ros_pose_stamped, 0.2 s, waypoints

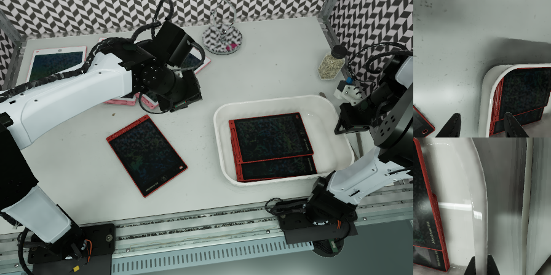R 198 -420 62, 2 22 -97, -1 -97 -22, 7. L 285 -21 152, 24 -40 -89, 9 -90 43, 38. Camera -109 -5 704, 46 -6 -89, -13 -99 0
right_pose: {position: {x: 0.1979, y: -0.4199, z: 0.0617}, orientation: {x: -0.994, y: 0.005, z: -0.010, w: 0.113}}
right_gripper: {position: 0.0071}
left_pose: {position: {x: 0.2854, y: -0.0205, z: 0.1517}, orientation: {x: 0.969, y: 0.069, z: 0.108, w: 0.212}}
left_gripper: {position: 0.0383}

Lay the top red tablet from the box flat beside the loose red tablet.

right_pose: {position: {x: 0.1830, y: -0.4144, z: 0.0516}, orientation: {x: -0.992, y: 0.007, z: 0.024, w: 0.123}}
right_gripper: {position: 0.0000}
left_pose: {position: {x: 0.2493, y: -0.0664, z: 0.1417}, orientation: {x: 0.984, y: 0.046, z: 0.065, w: 0.159}}
left_gripper: {position: 0.0335}
